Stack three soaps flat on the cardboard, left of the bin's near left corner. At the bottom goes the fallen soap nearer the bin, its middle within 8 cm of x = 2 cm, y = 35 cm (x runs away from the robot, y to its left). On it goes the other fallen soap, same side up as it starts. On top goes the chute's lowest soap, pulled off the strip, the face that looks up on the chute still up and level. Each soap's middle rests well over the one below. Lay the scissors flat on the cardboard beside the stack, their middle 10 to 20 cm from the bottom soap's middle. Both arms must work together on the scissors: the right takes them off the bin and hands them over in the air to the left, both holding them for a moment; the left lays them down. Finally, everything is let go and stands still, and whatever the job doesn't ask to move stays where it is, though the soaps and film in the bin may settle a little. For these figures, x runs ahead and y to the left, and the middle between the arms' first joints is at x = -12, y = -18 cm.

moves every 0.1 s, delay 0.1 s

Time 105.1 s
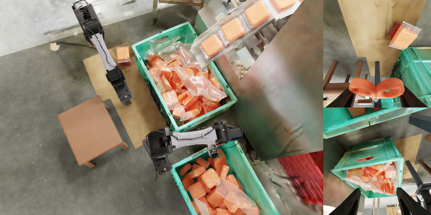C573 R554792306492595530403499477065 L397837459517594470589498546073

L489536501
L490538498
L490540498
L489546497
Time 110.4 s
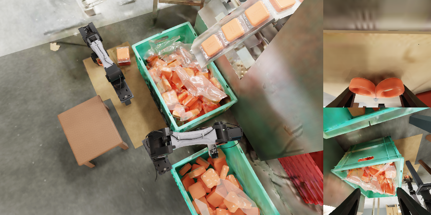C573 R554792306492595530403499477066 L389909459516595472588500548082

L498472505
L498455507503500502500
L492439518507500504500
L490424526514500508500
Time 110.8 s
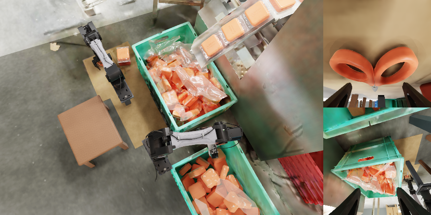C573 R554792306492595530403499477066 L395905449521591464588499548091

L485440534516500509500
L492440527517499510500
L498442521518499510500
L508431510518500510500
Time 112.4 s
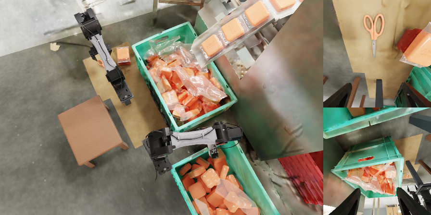C573 R554792306492595530403499477066 L400863447505599488588501548091

L496496509503500500500
L498498503
hold
L500501498
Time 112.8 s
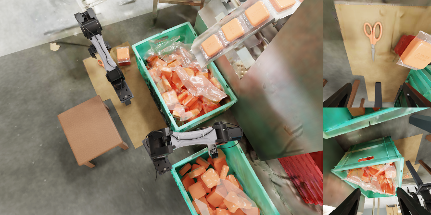C573 R554792306492595530403499477066 L399861450505600492588500548091

L501501498
L501501498
L501501498
L500501498
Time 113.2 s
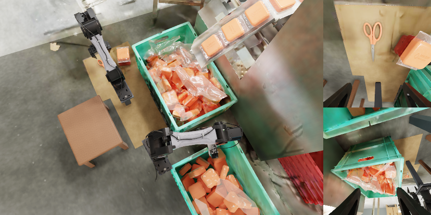C573 R554792306492595530403499477066 L399861450505600492588500548091

L501501498
L501501498
L501501497
L501501497
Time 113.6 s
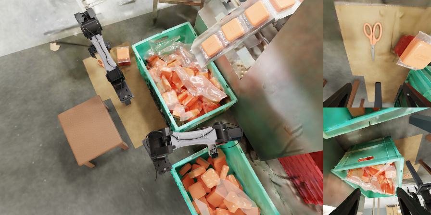C573 R554792306492595530403499477066 L399861450505600492588500548091

L501501497
L501501498
L501501497
L501501498
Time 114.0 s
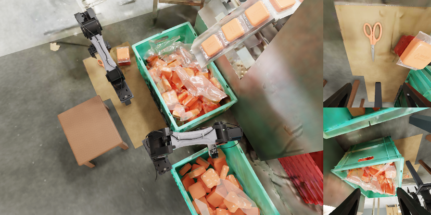C573 R554792306492595530403499477066 L399861450505600492588500548091

L501501498
L501501498
L501501498
L501501498
L501501498
done
